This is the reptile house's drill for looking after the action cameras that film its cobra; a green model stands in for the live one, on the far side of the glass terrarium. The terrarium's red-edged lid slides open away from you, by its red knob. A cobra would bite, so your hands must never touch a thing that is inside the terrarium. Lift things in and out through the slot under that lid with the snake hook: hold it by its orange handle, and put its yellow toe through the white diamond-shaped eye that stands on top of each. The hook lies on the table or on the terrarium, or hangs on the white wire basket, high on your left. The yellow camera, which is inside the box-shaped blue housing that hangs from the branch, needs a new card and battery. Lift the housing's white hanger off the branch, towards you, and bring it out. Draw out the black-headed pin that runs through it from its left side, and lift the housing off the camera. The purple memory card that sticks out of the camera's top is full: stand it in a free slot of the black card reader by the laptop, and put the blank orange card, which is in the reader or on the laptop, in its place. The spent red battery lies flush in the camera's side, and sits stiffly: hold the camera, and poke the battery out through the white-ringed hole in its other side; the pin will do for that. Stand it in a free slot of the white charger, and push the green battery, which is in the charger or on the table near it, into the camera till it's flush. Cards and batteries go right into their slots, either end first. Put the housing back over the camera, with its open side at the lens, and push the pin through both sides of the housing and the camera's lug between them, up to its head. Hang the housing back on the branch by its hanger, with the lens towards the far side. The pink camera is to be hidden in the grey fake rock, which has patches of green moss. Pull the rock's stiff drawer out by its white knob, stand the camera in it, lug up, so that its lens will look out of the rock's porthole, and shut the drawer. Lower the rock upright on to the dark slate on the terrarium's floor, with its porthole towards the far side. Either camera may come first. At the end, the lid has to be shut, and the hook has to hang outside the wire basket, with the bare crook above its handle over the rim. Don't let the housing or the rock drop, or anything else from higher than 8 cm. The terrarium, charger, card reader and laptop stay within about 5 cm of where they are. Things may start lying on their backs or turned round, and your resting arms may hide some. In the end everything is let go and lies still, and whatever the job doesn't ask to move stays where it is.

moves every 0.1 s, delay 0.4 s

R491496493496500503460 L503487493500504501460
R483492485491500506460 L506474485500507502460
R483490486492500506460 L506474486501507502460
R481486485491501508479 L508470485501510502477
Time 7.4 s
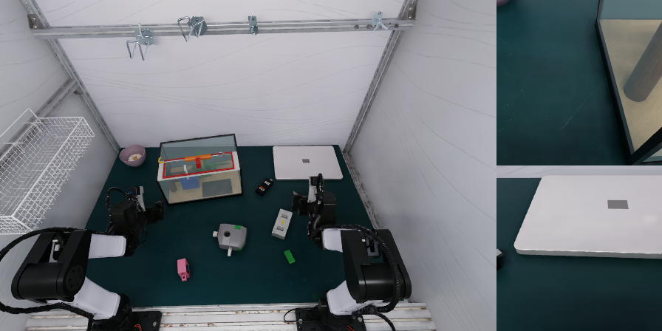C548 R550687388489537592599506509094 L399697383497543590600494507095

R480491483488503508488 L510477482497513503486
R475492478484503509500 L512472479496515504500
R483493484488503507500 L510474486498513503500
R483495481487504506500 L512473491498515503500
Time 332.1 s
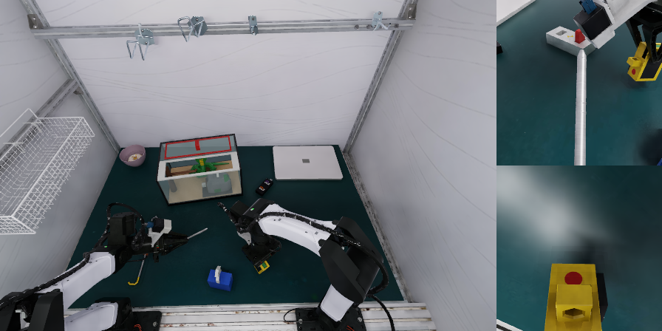C548 R503696325497599487579511561026 L446682338593525526527498404016

R481493518515489521490
R480492518516488523490
R480491519516489523490
R479491519515489522490
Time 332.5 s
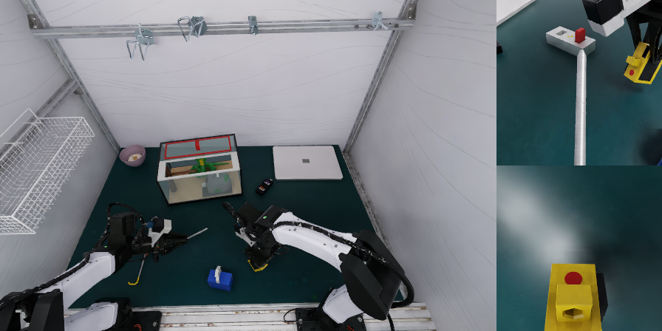C548 R501695326481598497570516569026 L446682338593525526527498404016

R478490520516489522490
R477490520517488522490
R477489520518488524490
R475487521519488525490
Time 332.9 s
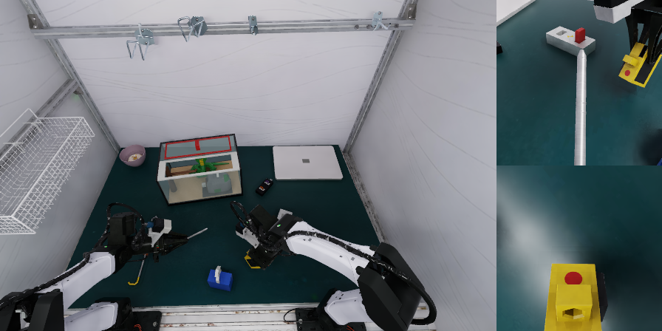C548 R500695328464593506561519577026 L446682338593525526527498404016

R475486521519488525490
R475484521519488524490
R475482521519488525490
R475481521520488525490
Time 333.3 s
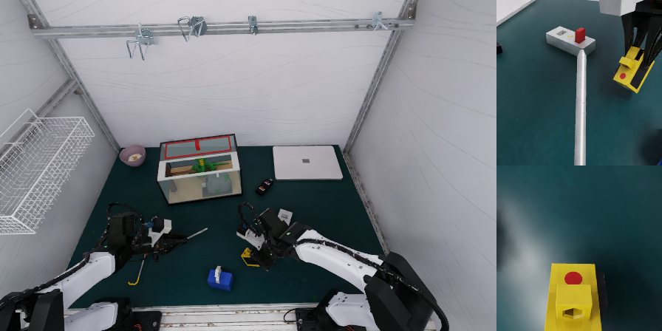C548 R498697330449585511552520583026 L446682338593525526527498404016

R476482522522487526490
R475483522522487527490
R476484521523486527490
R476482521524486528490
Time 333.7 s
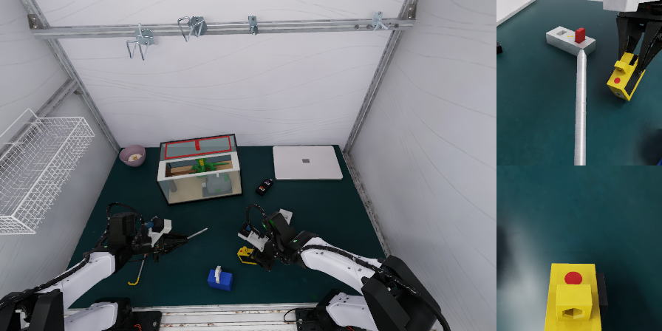C548 R495698332434574515542519589026 L446682338593525526527498404016

R477479520524487527490
R478478520524488526490
R483476516521491520490
R487477513518493516490
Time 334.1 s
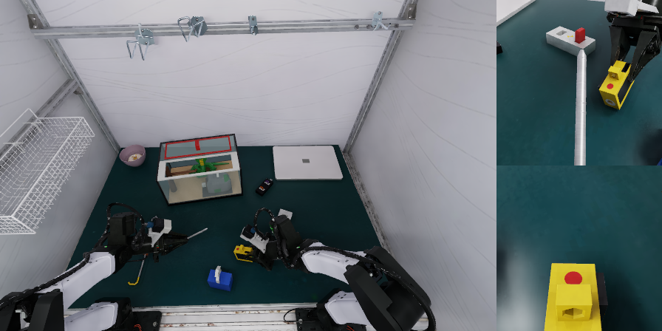C548 R492701334421559516531516594026 L446682338593525526527498404016

R490480510515495512490
R493488509512496509490
R496495507509497507490
R497496506508497506490
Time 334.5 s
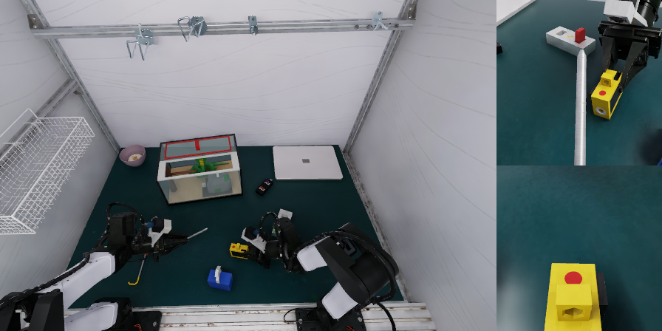C548 R489702337412544515522511597026 L446682338593525526527498404016

R497493506508498505490
R497490506508498505490
R497489506508498505490
R497490505507498504490
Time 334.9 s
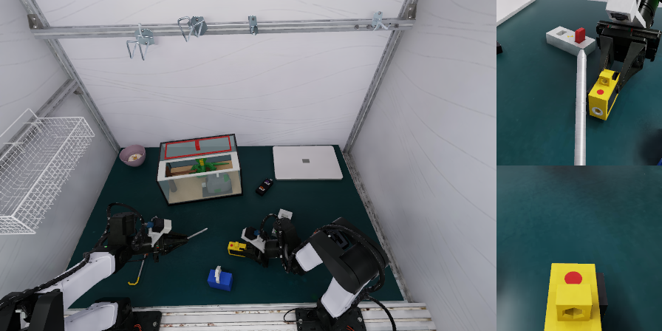C548 R487701338409538515519507598026 L446682338593525526527498404016

R498492505507498504490
R498492504506498504490
R498492504506498504490
R498493504506498504490
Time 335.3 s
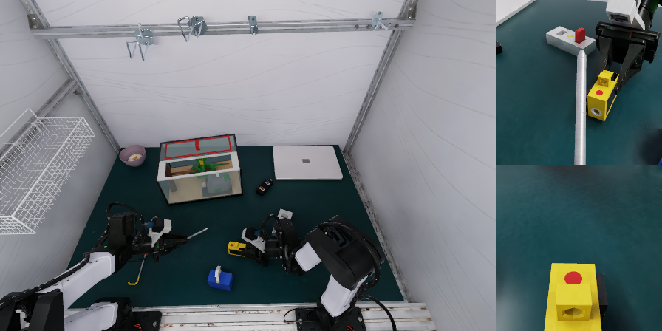C548 R487701338408536515518505598026 L446682338593525526527498404016

R498493504506498504490
R498493504505498503490
R498493504505498503490
R498493504505499503490
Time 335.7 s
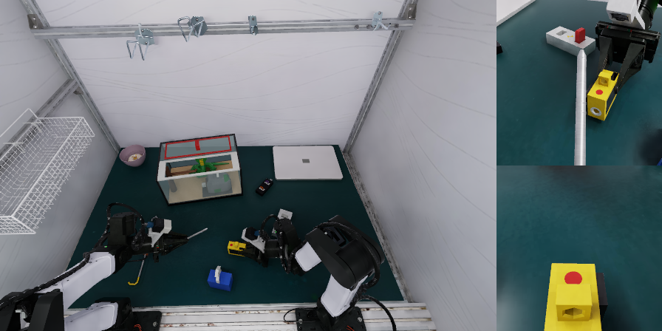C548 R487701338408536515518505598026 L446682338593525526527498404016

R498493504505499503490
R498493504505499503490
R498497505505499503490
R498502505505499503490
R498507504505499503490
R499509503505499503490
R499502504505499503490
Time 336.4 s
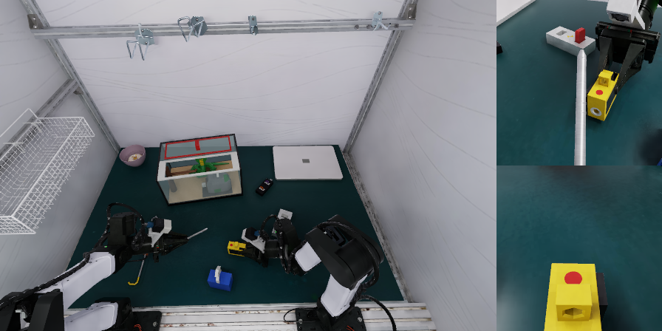C548 R487701338408536515518505598026 L446682338593525526527498404016

R500501503504499502490
R501501502502500501538
R501501502502500501538
R501501502502500501531
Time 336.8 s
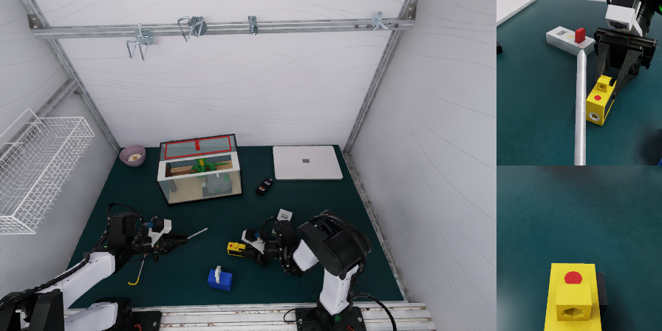C548 R486704339407534515517503599026 L446682338593525526527498404016

R501501503
R501501502
R501500502
R501500502
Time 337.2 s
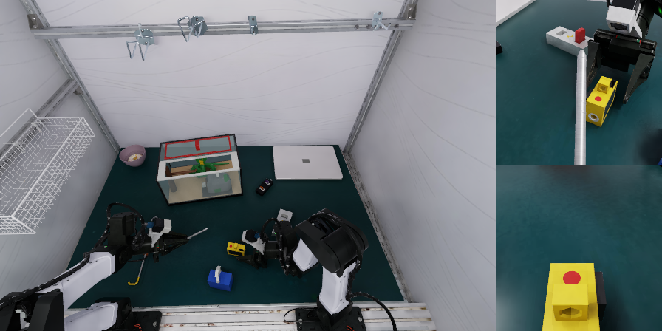C548 R486704339407533515517502599062 L446682338593525526527498404016

R513496500
R525491498
R533480496
R532469493503498501500
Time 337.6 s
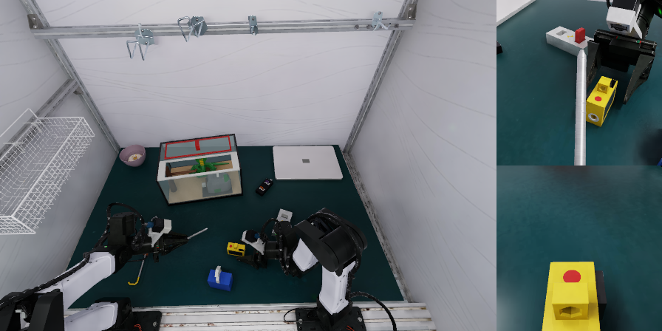C548 R486704339407533515517502599063 L446682338593525526527498404016

R522464499500497498500
R515467505495498495500
R507483519490501492460
R504496530488505490460
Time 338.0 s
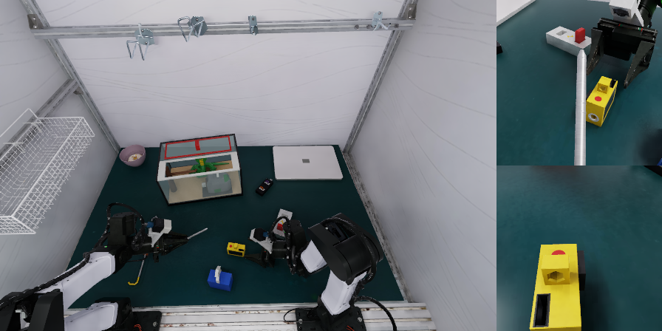C548 R494700340407532520521500598063 L446682338593525526527498404016

R504508535486507489474
R505511527490506491494
R506508532493507490500
R506505537494508489500
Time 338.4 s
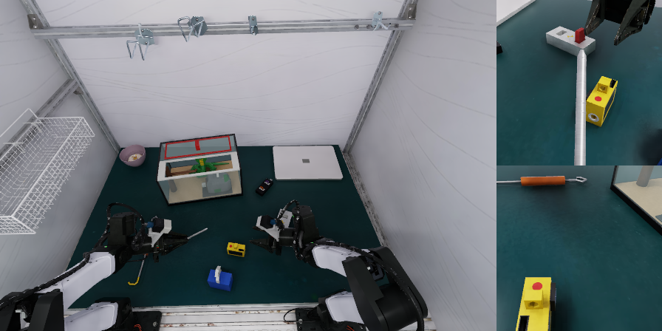C548 R498686345408532521521496598034 L446682338593525526527498404016

R506501548494510488500
R506501537496508491500
R509505535495508490500
R511508536494509488500
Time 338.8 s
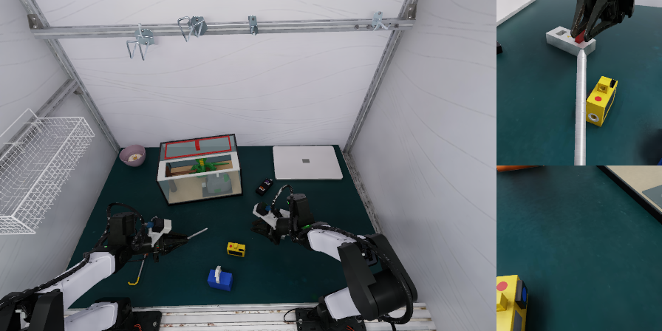C548 R498687354412543522526504596019 L446682338593525526527498404016

R512505546494510487500
R514504550494510485500
R517506548493510484500
R518509541492509485500
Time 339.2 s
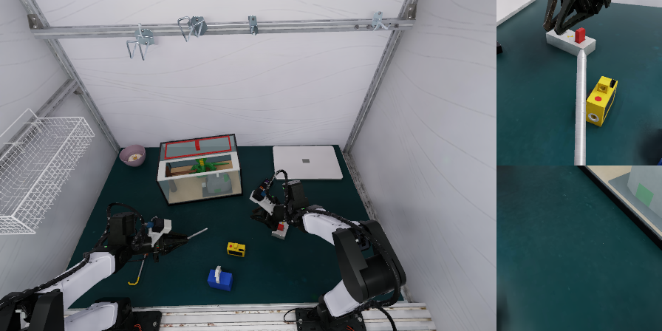C548 R498687365418552526534506594019 L446682338593525526527498404016

R521511537491510483500
R523513536490510482500
R521511531491508484500
R523512527491507484500
